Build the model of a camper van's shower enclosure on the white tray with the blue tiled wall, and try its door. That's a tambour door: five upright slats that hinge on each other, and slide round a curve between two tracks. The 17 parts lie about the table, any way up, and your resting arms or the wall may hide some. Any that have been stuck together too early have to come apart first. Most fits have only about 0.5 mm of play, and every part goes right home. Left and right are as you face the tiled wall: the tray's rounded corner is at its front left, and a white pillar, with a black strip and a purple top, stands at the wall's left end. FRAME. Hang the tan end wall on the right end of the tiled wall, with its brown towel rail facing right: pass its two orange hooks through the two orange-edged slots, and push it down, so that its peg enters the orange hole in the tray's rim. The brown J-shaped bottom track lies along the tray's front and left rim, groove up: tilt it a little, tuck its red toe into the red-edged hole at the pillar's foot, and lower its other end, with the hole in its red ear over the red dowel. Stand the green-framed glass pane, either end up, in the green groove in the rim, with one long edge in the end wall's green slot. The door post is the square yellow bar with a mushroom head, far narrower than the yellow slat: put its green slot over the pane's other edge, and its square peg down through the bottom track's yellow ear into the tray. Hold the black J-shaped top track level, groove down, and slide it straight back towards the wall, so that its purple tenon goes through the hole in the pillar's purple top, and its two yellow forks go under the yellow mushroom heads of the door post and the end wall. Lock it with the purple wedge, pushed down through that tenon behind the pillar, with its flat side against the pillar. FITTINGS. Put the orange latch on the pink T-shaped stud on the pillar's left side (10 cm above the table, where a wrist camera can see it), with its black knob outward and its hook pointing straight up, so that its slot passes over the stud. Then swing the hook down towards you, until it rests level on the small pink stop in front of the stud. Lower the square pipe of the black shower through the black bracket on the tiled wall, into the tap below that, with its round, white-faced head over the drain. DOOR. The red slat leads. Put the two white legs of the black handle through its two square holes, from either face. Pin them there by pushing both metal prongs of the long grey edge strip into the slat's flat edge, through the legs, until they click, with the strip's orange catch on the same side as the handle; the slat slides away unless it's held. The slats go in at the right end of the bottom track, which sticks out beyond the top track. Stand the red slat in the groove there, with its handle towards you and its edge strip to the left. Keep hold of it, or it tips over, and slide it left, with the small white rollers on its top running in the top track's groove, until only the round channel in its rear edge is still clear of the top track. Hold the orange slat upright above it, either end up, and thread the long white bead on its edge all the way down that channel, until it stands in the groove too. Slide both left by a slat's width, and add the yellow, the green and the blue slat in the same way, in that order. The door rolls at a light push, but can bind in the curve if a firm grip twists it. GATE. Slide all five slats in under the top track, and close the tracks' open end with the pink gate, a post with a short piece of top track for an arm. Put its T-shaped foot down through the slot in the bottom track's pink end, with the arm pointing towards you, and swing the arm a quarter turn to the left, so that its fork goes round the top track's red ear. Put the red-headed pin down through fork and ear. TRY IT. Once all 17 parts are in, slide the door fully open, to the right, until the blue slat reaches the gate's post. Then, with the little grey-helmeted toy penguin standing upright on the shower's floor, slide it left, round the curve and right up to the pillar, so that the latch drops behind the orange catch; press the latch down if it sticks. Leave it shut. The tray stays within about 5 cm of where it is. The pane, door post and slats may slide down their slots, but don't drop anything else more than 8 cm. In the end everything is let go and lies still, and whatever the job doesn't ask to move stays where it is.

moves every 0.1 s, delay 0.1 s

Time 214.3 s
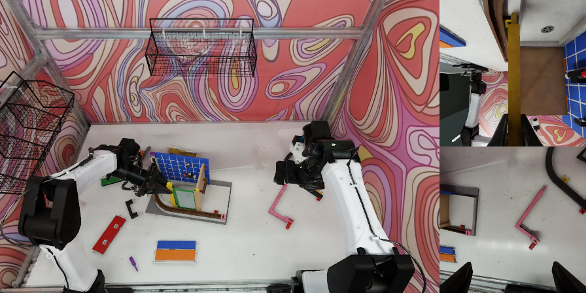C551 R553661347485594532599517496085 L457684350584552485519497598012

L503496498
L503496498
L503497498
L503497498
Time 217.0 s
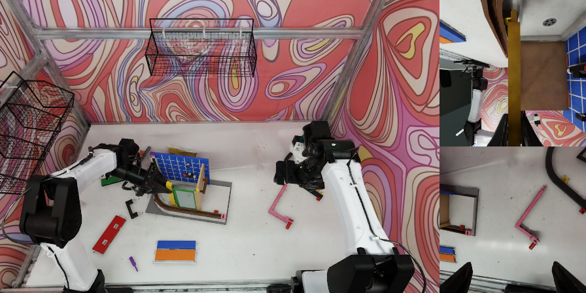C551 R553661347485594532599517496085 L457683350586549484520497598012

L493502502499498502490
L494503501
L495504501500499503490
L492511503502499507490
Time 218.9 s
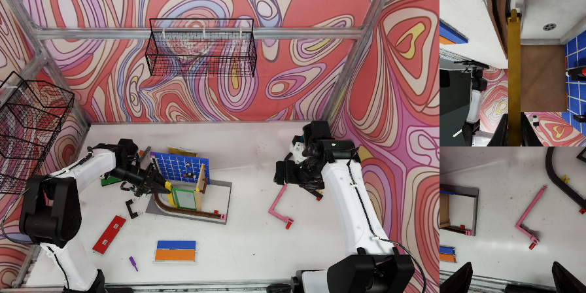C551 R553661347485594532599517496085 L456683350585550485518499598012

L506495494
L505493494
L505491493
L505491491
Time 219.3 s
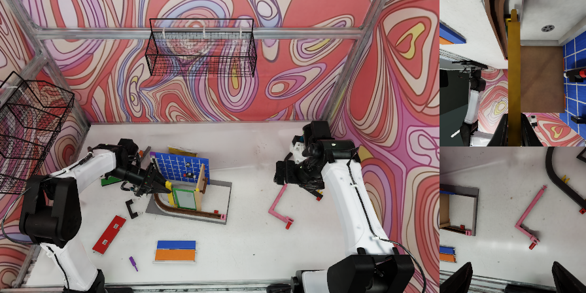C551 R553661347485594532599517496085 L456684350585550485518500598012

L504492489500501497490
L504494490500501497490
L505496492501501497490
L506496495501501497490
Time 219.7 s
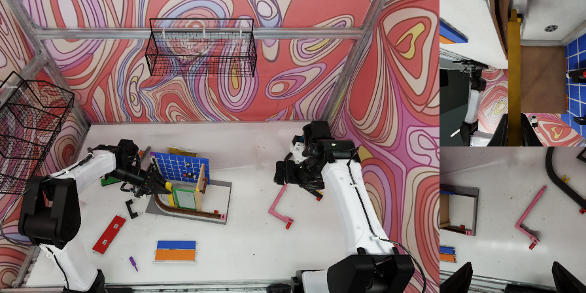C551 R553661347485594532599517496085 L456684349585550485518500598012

L506495498501501496490
L506491498501501496490
L506489498500501496490
L506488497500501496490
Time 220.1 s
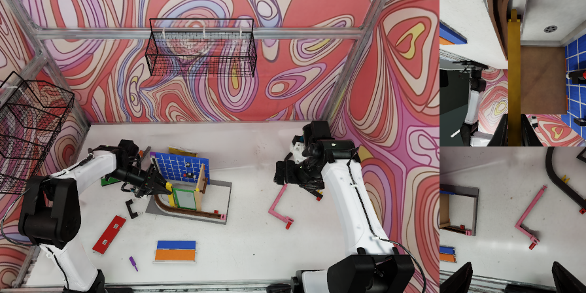C551 R553661347485594532599517496085 L456684349585550485518499598012

L506486495500501496490
L506488492500501496490
L505489490500501496490
L506492493500501496490
L507494495500501497490
L507494496500501497490
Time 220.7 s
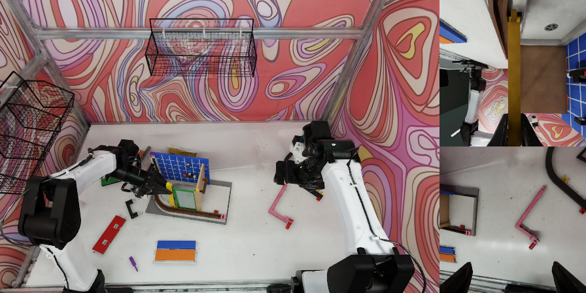C551 R553661347485594532599517496085 L457684349585550485518499598012

L506496498500501495490
L504498500500500494490
L504498500500500494490
L505498498500501495490
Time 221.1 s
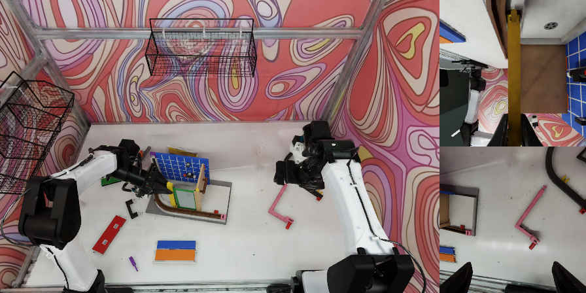C551 R553661347485594532599517496085 L457684349586550485518499598012

L505498497499501495490
L505498497499501495490
L505498497499501495490
L505498497499501495490
L505498497499501495490
L504498497499501495490
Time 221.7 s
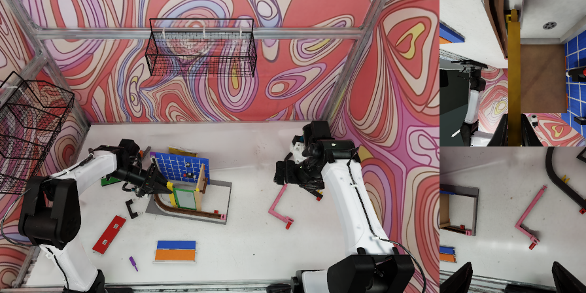C551 R553661347485594532599517496085 L457684350586549486517499599012

L504498498499501496490
L504498498499501497490
L504498498500501497490
L504498498
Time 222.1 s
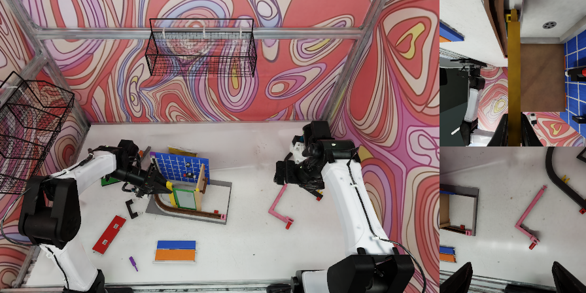C551 R553661347485594532599517496085 L457684350587548486517499599012

L504498498
L504498498
L503498498
L503498498
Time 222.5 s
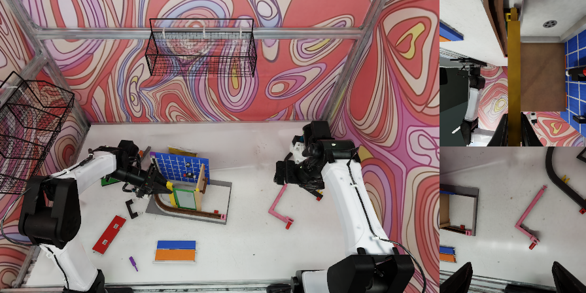C551 R553661347485594532599517496085 L457684350587547486517498599012

L503498498
L503498498
L503498499
L502498499
L502498499
L502498499
L501498499
L501498499
L501498499
L501498499
L501498499
L501498499
L501499499
L501498499
L499498500
L496498500
L493499501
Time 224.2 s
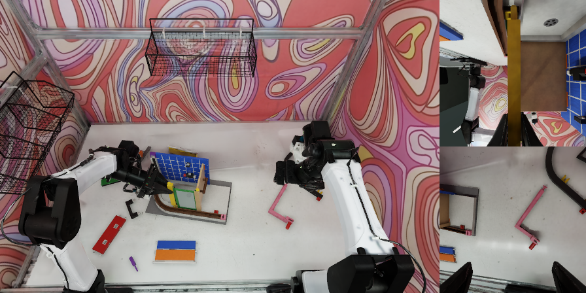C551 R553661347485594532599517496085 L457684349587546485518497598012

L491498501
L491498502
L492498502
L493499502
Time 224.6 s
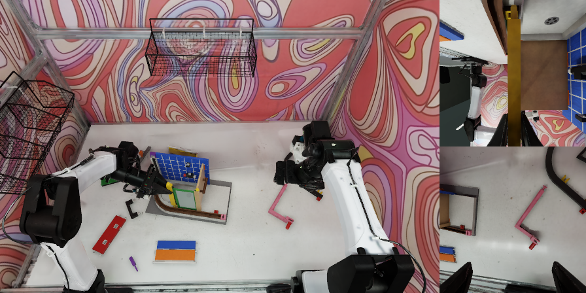C551 R553661347485594532599517496085 L457684349588544485519497598012

L493499502499498502490
L493498502499497502490
L493499502499498502490
L493499502499498502490
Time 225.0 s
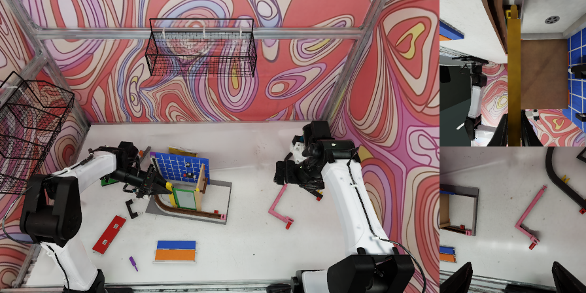C551 R553661347485594532599517496085 L457683349589543484519498598012

L495500502
L495502502501499504490
L494504504502499505490
L494505504502499505490
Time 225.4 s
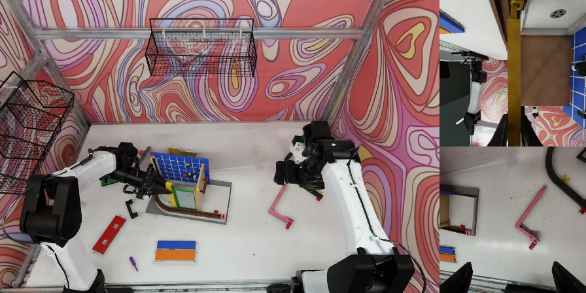C551 R553661347485594532599517496085 L457682349590541484518499598012

L495505503502499505490
L496505502502500504490
L497503501502500503490
L498502501
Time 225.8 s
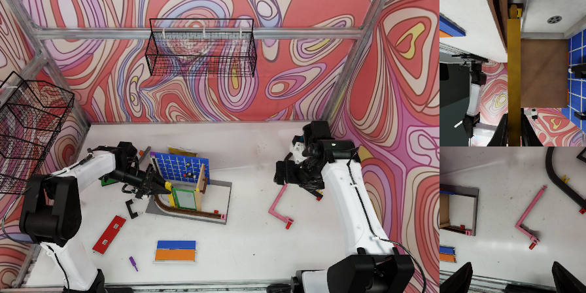C551 R553661347485594532599517496085 L456683349588544484518499598012

hold
hold
hold
hold
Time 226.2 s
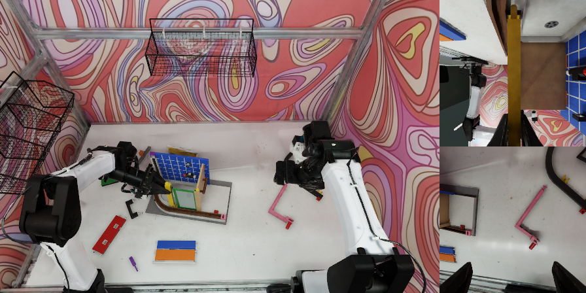C551 R553661347485594532599517496085 L456684349588545485518498598012

L501498500
L501498499
L500498499
hold
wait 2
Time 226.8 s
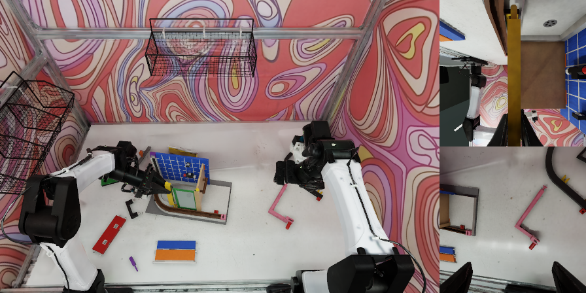C551 R553661347485594532599517496085 L456683349588545485518497598012

hold
L504498497
L507497495499501499490
L507497494
L506500494
L505500493
L505500493
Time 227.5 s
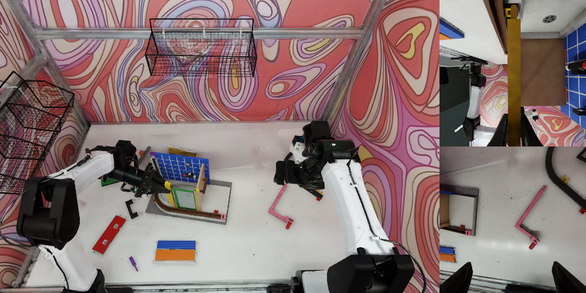C551 R553661347485594532599517496085 L456682349588545486517497598012

L505498496498500498490
L506496498
L506499501
L507501502
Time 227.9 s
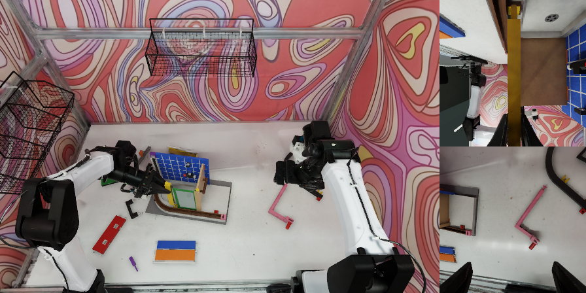C551 R553661347485594532599517496085 L456682349588545486517497599012

L506503501
L506505500499501497490
L506504497498501497490
L505504493498501497490
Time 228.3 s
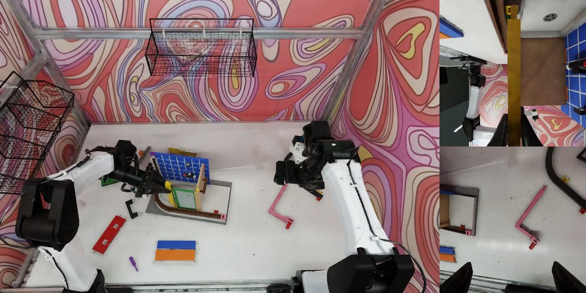C551 R553661347485594532599517496085 L456682349588545487517496598012

L505502492497501498490
L505497493498501498490
L506493497
L507493499
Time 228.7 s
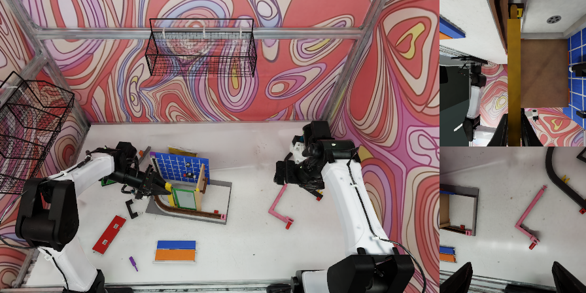C551 R553661347485594532599517496085 L456682348588545486517496598012

L507497501498501498490
L508501502498501498490
L507501502498501498490
L506504504498500496490
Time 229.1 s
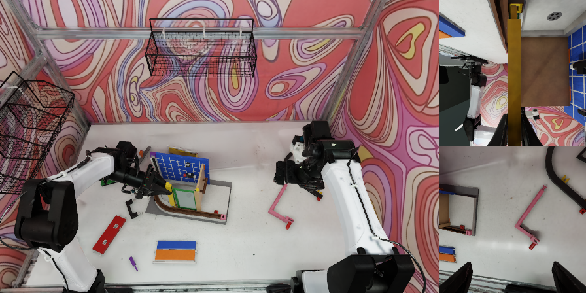C551 R553661347485594532599517496085 L457682348588545486517496598012

L504506505498500495490
L504506505497500496490
L505507503497501496490
L505506502497501497490
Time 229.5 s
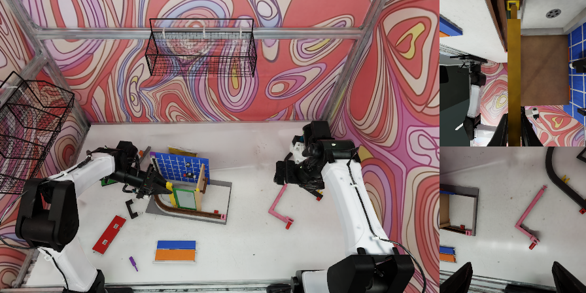C551 R553661347485594532599517496085 L457682348589544486517496598012

L505505502497501497490
L505505502497501497490
L505505502497501497490
L504504502
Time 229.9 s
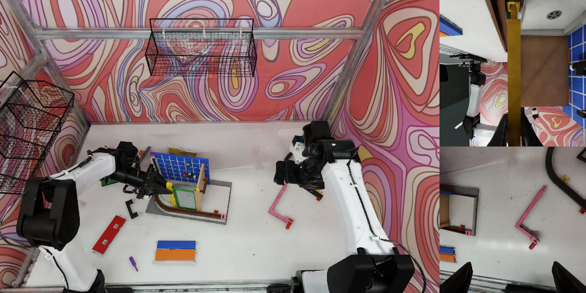C551 R553661347485594532599517496085 L458683349590542485517498599012

L503501501
L502501500
L502501500
L502501500
L502501500
L502501500
L502501499
L502501499
L502501499
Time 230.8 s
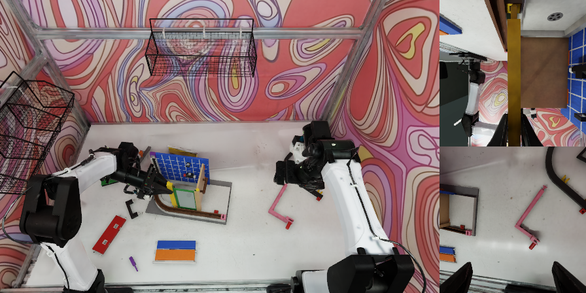C551 R553661347485594532599517496085 L458683349590541485517499599012

L502501499
L502501499
L499500499501500502490
L496500500501500503490
L494500500501500504490
L491500501502500504490
L491500501501500504490
L492500501501500504490
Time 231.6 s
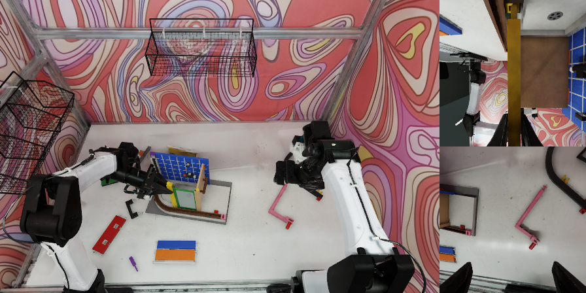C551 R553661347485594532599517496085 L458683349590541484518498598012

L493500501501500504490
L493500501501499505490
L493500501500499505490
L493500501500499505490
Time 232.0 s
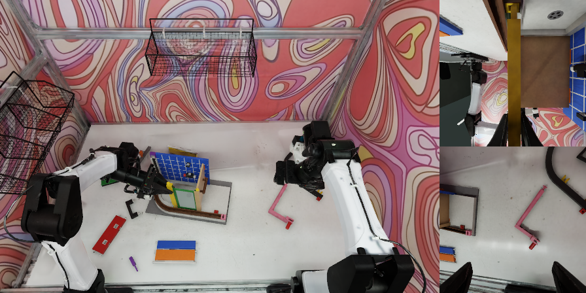C551 R553661347485594532599517496085 L457683349589542484519498598012

L493500501500499504490
L494501500500499503490
L496501498
L499500497
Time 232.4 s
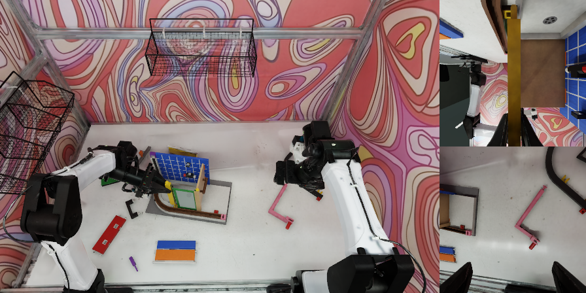C551 R553661347485594532599517496085 L456683350589544485518498598012

L500499497
L500498498
L500498498
L500498498
L500498498
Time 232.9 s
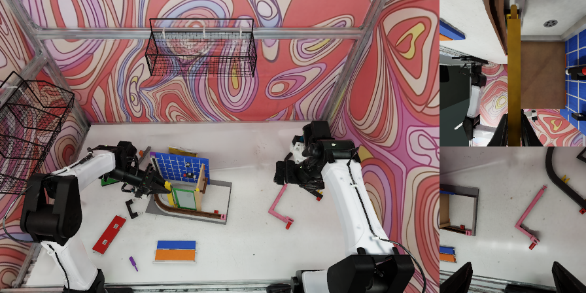C551 R553661347485594532599517496085 L456683350588545485518498598012

hold
hold
hold
hold
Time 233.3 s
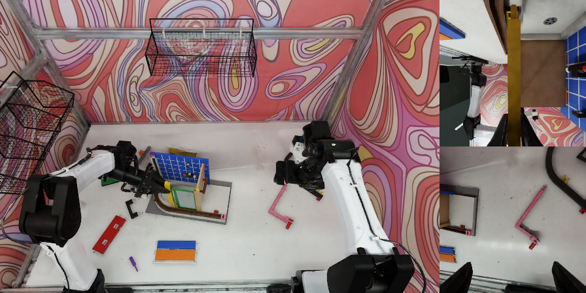C551 R553661347485594532599517496085 L456683349588545485518498598012

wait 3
L504500499
L508500498500501499490
L508499499
L508497501
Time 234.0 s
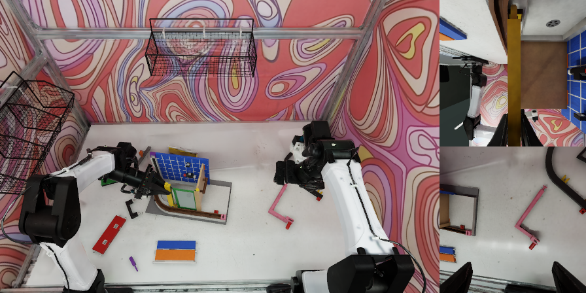C551 R553661347485594532599517496085 L456684349588545484518498598012

L506495501
L506493501
L505494499
L505495497
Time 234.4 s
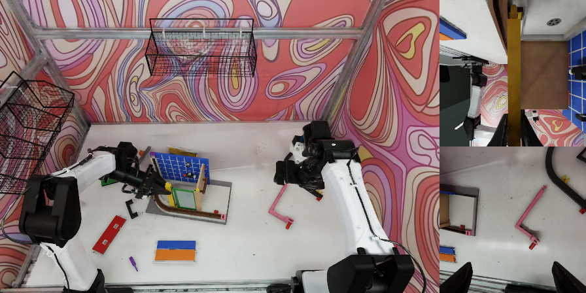C551 R553661347485594532599517496085 L456683348588545485518498598012

L505499497
L505502499
L506502503
L506501506
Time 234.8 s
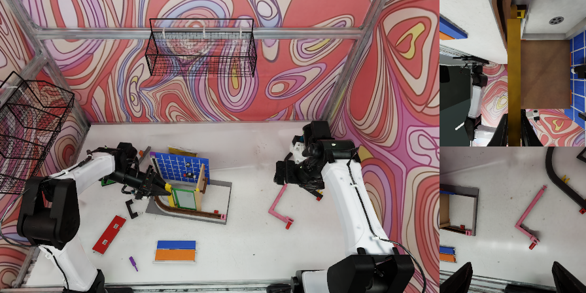C551 R553661347485594532599517496085 L456683348588545485518498598012

L506498507500500498490
L506495507
L506494505
L506492503
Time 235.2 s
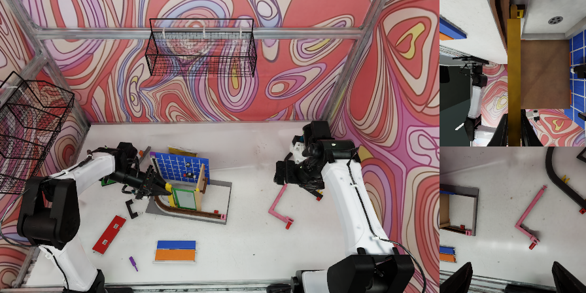C551 R553661347485594532599517496085 L457683348588545485518497598012

L506495500
L506496498
L507497500
L507499502
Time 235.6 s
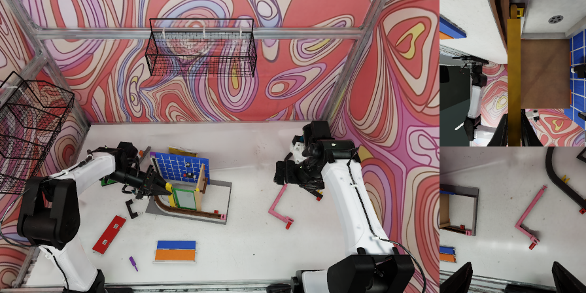C551 R553661347485594532599517496085 L457683348588545485518498598012

L506500504500500496490
L504500505500500495490
L504500504499500495490
L505501503499500496490
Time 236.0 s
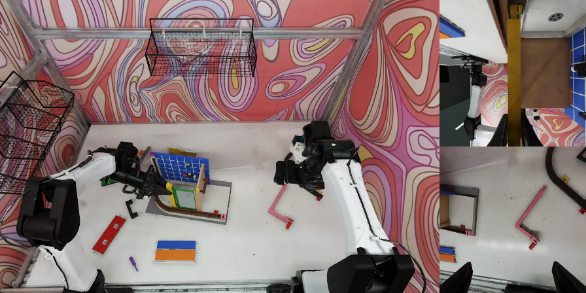C551 R553661347485594532599517496085 L457682348589544485518497598012

L505502503499501497490
L505502503499501497490
L505502503499501497490
L504502503499500497490
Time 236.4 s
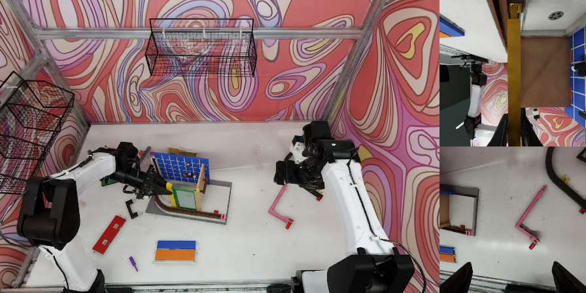C551 R553661347485594532599517496085 L457683348589542485518498598012

L503501503
L503500503
L503500502
L502500502
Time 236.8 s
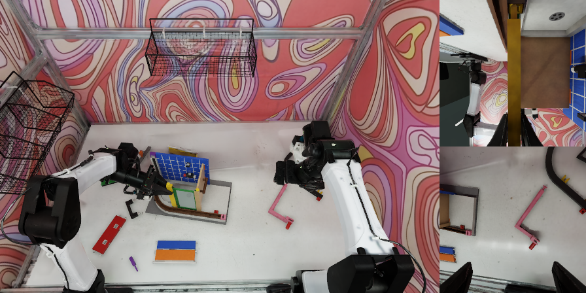C551 R553661347485594532599517496085 L457683348590542485517498598012

L502500502
L502500501
L502500501
L502500501
L502500501
L502500501
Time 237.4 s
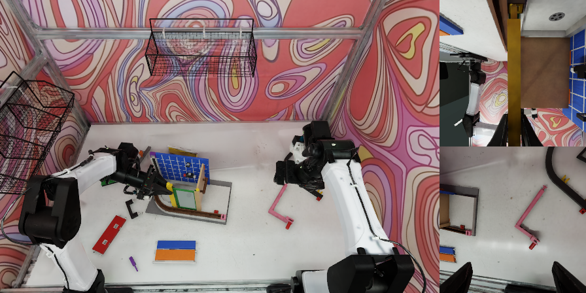C551 R553661347485594532599517496085 L457683349590542485517499599012

L502500501
L502500501
L500500502501501501490
L497500502501500503490
L494500502502500503490
L491500502502500503490
L491500502502500503490
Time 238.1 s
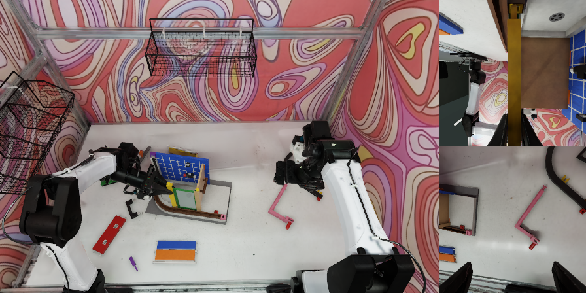C551 R553661347485594532599517496085 L457683349590542484517499598012

L492500502503501503490
L493500501503500503490
L493500501502500503490
L493500501502500504490
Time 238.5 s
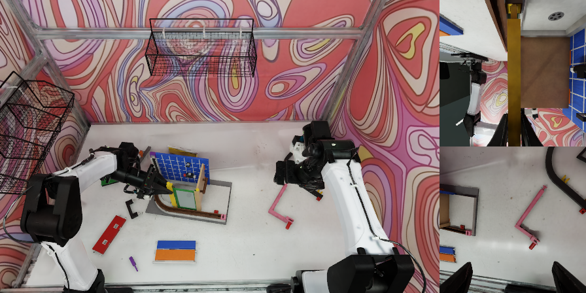C551 R553661347485594532599517496085 L457683349590542484518498598012

L493500501501500504490
L493500500500499504490
L494501499499499504490
L495502498499499503490
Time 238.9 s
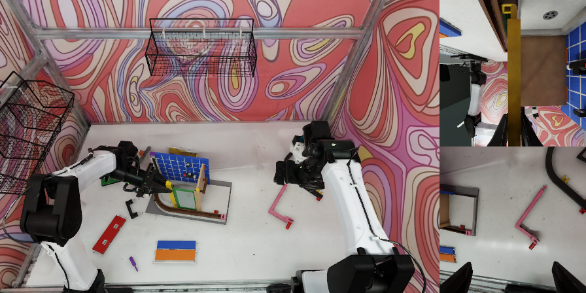C551 R553661347485594532599517496085 L456683350589543485518497598012

L497501497
L499500498
L500499498
L500499498
